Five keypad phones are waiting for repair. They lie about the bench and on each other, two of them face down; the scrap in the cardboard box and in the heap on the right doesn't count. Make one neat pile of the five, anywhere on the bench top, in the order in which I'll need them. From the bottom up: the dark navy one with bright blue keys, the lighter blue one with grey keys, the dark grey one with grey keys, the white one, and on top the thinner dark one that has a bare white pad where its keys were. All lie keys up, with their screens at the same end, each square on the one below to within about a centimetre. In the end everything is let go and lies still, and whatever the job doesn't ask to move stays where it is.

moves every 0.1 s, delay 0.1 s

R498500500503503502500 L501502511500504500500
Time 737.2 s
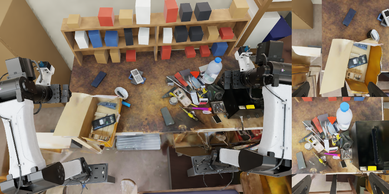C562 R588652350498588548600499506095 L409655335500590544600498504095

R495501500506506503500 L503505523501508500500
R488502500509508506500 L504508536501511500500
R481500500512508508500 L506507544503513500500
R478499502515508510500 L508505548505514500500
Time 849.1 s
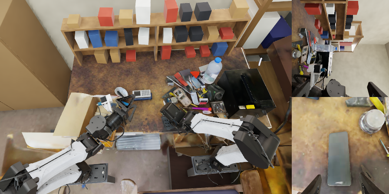C562 R529722336487589544595498532062 L486668335566501575502400500093

R495505505501501503500
R496505504501501503500
R498508503
R500509502
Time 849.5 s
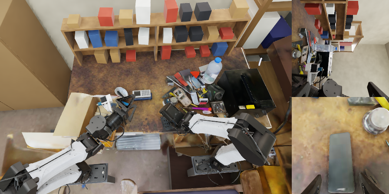C562 R528725337485588545595499532062 L486668335566501575502400500093

R500509502
R499509502
R499506502
R499503502
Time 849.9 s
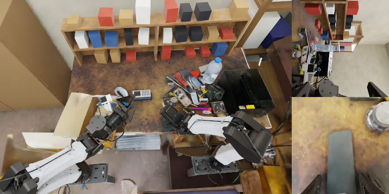C562 R528728337486588545595499532062 L486668335566501575502400500093

R499500502
hold
hold
hold
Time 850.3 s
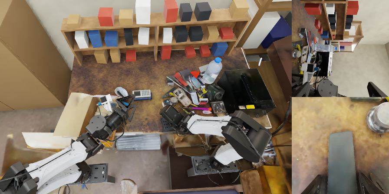C562 R528728338485587546595500532062 L486668335566501575502400500093

hold
hold
hold
hold
R500501499499499500471
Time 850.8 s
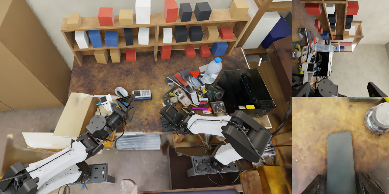C562 R528728338485587546595500531062 L486668335566501575502400500093

R501501499499500500471
R500501499499500500485
R500501499499499500489
R500501499499499500489
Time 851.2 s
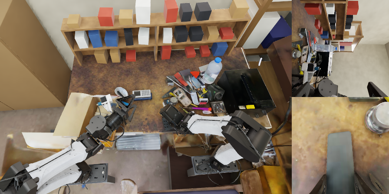C562 R528728338485588546595500531045 L486668335566501575502400500093

R500501499499499500489
R501488498 L508496494500504500500
R501475496 L516493488500507500500
R501461496499502504490 L527489486500509501500
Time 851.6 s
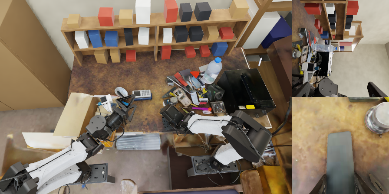C562 R528728338484588546595501531045 L486668335566501575502400500093

R498449499499504509490 L534487487500511501500
R497444500499505512490 L537483491500510501500
R499460499498504509490 L527489496500507501500
R500462497497505511490 L524495504499504501500
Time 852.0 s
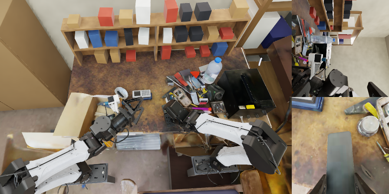C562 R528716337480587545596507528045 L495664330573500568501400499093

R500461496495506514490 L522498512
R499460497496506514490 L522496513
R495453499497507519490 L519490512502502499500
R495452497497508521490 L516486510503502498500
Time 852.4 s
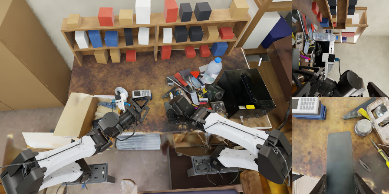C562 R529706337472585544596521521045 L502666332575504566504400502093

R497452497496509524490 L514487509503502498500
R496451497496509526490 L513488508503501498500
R494453497496508527490 L509489505502501498500
R493455497496507527490 L507490503502501498500
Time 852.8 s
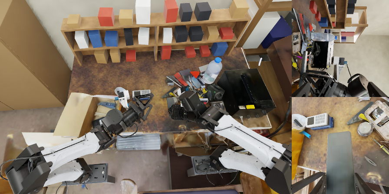C562 R530695336459579545591541509045 L505666335576504565504400501093

R493456497497506528490 L505489502502501498500
R492457497497505529490 L505490502
R492458497498504530490 L505490502
R491461497498503530490 L505490502
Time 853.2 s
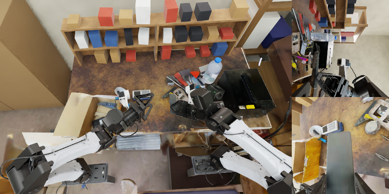C562 R531685336445569547578563499045 L505666335576503565503400501093

R491465496498502530490 L505490502
R490464497499500530490 L505490502
R489461497500498531490 L505490502
R488458497502497531490 L505492501
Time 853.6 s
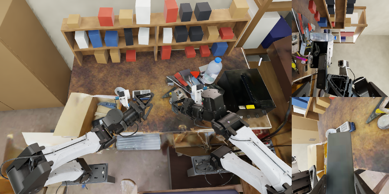C562 R530680335433557548561579492045 L505665335576503565503400501093

R487456497503494532490 L503496500
R486455496503492532490 L502500500
R485455496504489531490 L502501500
R483454494505486530490 L502501500
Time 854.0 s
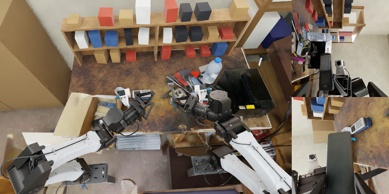C562 R528673335419535547534593489045 L506663335576501565502400500093

R480456494506482527490
R479457494507479525490
R476464494507478520490
R477468492508480517490
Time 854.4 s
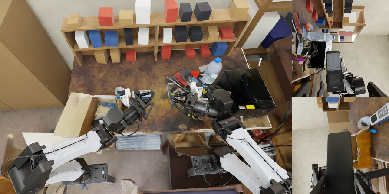C562 R523667336408516536513599489045 L506663335576501565502400500093

R479471491510482513490
R483471490511485511490
R488478490510489508490
R493483491510493506490
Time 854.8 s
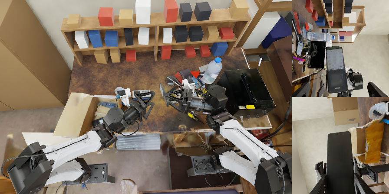C562 R517665337403506523504599489045 L506663335576501565502400500093

R496486492509496505490
R497492493508497504490
R497496494506497503490
R497496495506497503490
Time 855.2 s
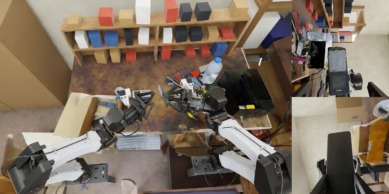C562 R517665336402503520501600493045 L506663335576501565502400500093

R497492495506497502490
R498490495507498502490
R498488495507498502490
R498488495507498502490
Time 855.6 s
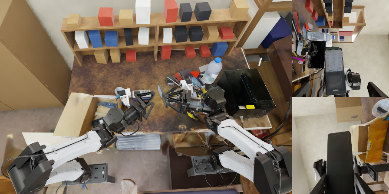C562 R517666336402503520501600492045 L506663335576501565502400500093

R498488495507498502490
R498488495507498502490
R498488495507498502490
R498489495506498502490
R499490497506499502490
R499493498504499501490
R500495499
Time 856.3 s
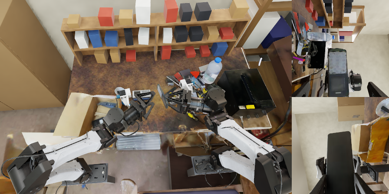C562 R516664335402501518500600495045 L506663335576501565502400500093

R500496499
R500496500
R500496500
R500497500
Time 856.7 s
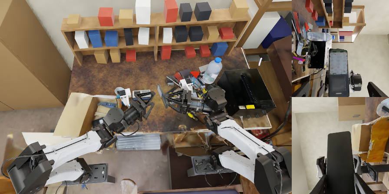C562 R516664335402501518500600497045 L506663335576501565502400500093

R500497501
R500497501
R500497501
R500497501
R500497501
R500497501
R500498500 L504502500500500496500
R500500500500500500490 L507503501500500492500
L510503505499499492500
L509501508499499494500
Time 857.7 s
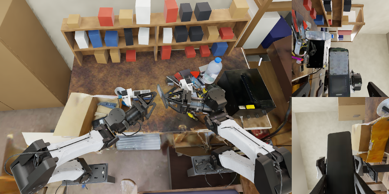C562 R516664335402501518500600497045 L509664335577499564499400499093

L506497510499498495500
L505493510500498496500
L502493507500498496500
L502496507500498497500
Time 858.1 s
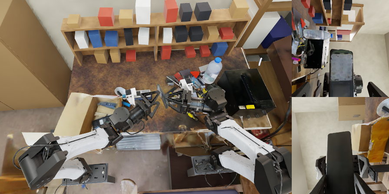C562 R516664335402501518500600497045 L512664337577497563497400500093

L502499507499498498500
L504499509
L504499509
L502499507
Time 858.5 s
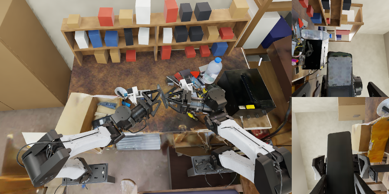C562 R516664335402501518500600497045 L514664339577496563496400499093

L499500505
L497500503
L497500503
L497500503
L497500503
L497500503
L497500503
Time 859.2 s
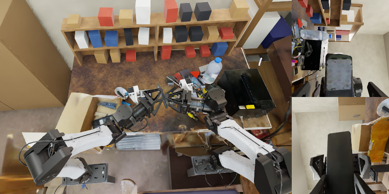C562 R516664335402501518500600497045 L515664340577496563495400499093

L498500502
L498500502
L498500501
hold
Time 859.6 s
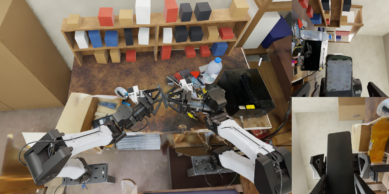C562 R516664335402501518500600497045 L515664340577496564495400500093

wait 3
L499500501500500500460
L499500500500500500460
L500500500500500500460
L500500500500500500479
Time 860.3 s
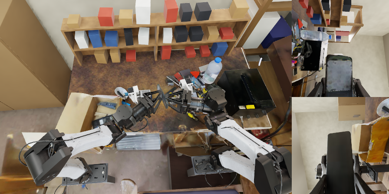C562 R516664335402501518500600497045 L515664340576496564495400500049

L500500500500500500489
L499500500500500500491
L500500500500500500491
L500500500500500500491
R500500500500500500540
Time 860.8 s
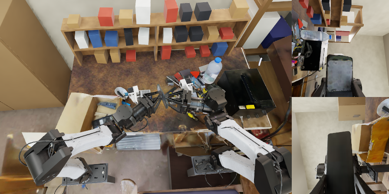C562 R516664335402501518500600497045 L515664340576496564495400500043

R500500500499500500540
R500500500499500500525
hold
hold
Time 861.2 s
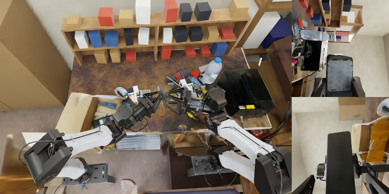C562 R516664335402501518500600497084 L515664340576496564495400500043

hold
R510500499 L492501493501500502490
R520500497 L485501487501500503490
R528499500498502499490 L481502485504500511490
R529501501494502497490 L480503486507500519490
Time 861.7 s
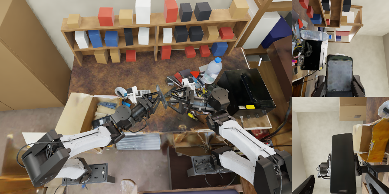C562 R518662335402500518499600498084 L513663339576496564495400500043

R513514503491499496494 L484507492508500526490
R498522505490496496500 L485516497508500530490
R490523505492495496500 L486519503507501533490
R490518505495496497500 L487515504508502533490
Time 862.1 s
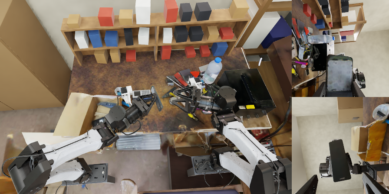C562 R524664337402502520501600492074 L507662337576505565514401491043

R493509503499498498500 L488510504508504532490
R495504502 L489509504509505532490
R496503502 L489511505508506532490
R498502502 L489512505507507532490
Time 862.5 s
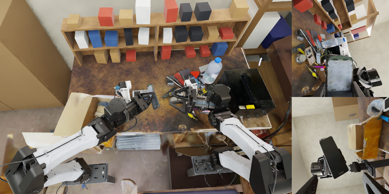C562 R522668337402505517503599488074 L504663340573519566540410482043

R498502503 L489513506507508532490
R499501503 L489514507506508532490
R499501503 L490518508505510533490
R499501502 L490521509503510533490
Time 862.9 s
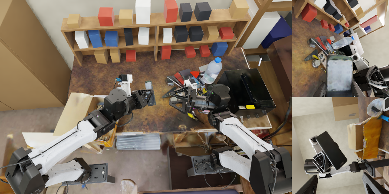C562 R522668337402505517503599488074 L501663344569532565561426472043

R499501502 L489521509503512532490
R499501502 L489520508502513532490
R499501502 L489520508502515531490
R499501502 L490520508501516530490
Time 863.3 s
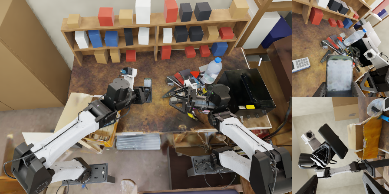C562 R522668337402505517503599488074 L499666349563547561576447462043

R499501502 L489521508501517530490
R499501502 L489521508500518529490
R499501502 L489521508499519528490
L489521508498520527490
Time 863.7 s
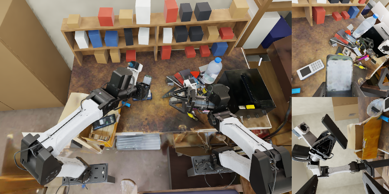C562 R522668337401505516504599489074 L497668355557560556581469450043

L489523507497522526490
L489524506496523526490
L490526505495524524490
L490526504495525523490
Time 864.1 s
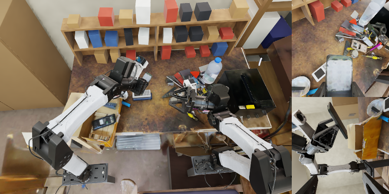C562 R522668337401505516504599489074 L495672361550572548576489436043

L490528503494526522490
L490529503493527521490
L491530503492528519490
L490532501491528517490
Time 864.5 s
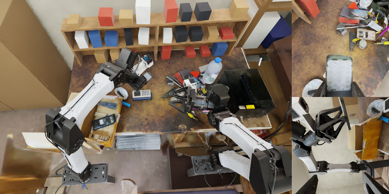C562 R522668338402505517504599490074 L494677368544582537561503421043

L490536499490529516490
L491538497489529515490
L493543496488530513490
L494544493488529511490
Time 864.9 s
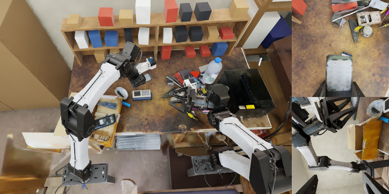C562 R522668338402505517504599489074 L493686374538589524539508408043

L494535488489523508490
L495530485490518505490
L497524484491514503490
L498522486492511501490
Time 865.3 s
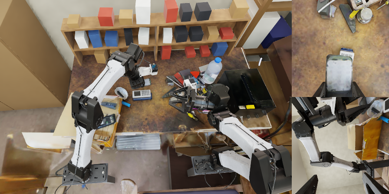C562 R522668338402505517504599489074 L492696375534593513519506402043

L498523488492509501490
L498519488492506500490
L498519489492505500490
L498519489492504500490
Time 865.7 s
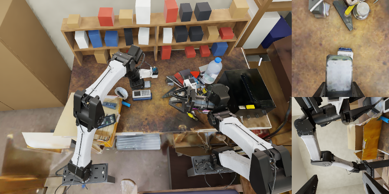C562 R522668338402505517504599489074 L492699375533594510512506401043

L498520489492505500490
L498521489492504500490
L498521489492504500490
L498521489492504500490
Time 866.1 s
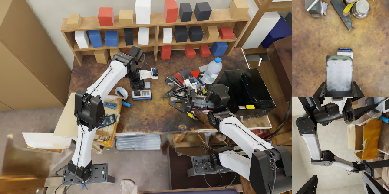C562 R522668338402505517504599489074 L492701375533594509510506401043

L497519488492503501490
L497517487491503501490
L496515487491502500490
L496514487492502500490
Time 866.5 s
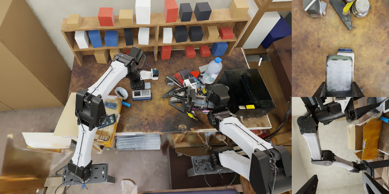C562 R522668338402505517504599489074 L493703375533594508508506400043

L497511487492501500490
L497511487492501500490
L497511487492501500490
L497511487492501500490
L497511487492501500490
L497511487492501500490
L496511487492501500490
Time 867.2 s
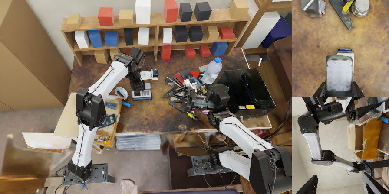C562 R522668338402505517504599489074 L493704375533594507507505400043

L496510489493501501490
L497507492495501501490
L499503494
L499501496
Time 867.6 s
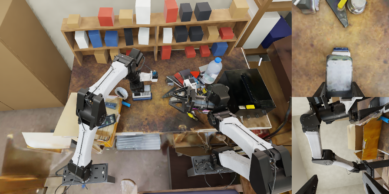C562 R522668338402505517504599489074 L492706373533594502507500400043

L500500497
L500500497
L499500497
L500500497
L500500497
L500500497
L499500497
L500500497
L500500498
L499500498
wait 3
L500507499
L499513499
L499517499
L500516501
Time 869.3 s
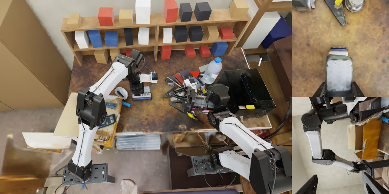C562 R522668338402505517504599489074 L491709372532595499506497400043

L501508505
L502506506
L503507505
L502510503
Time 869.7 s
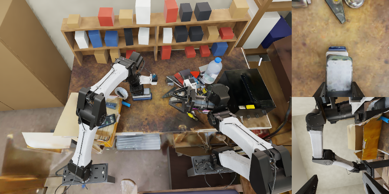C562 R522668338402505517504599489074 L491711372532595499506497400043

L503511503
L503512503
L503508503
L503505503
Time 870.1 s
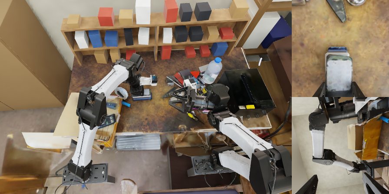C562 R522668338402505517504599489074 L491714372532595499506497400043

L503503502
L503502502
L503502502
L502502501
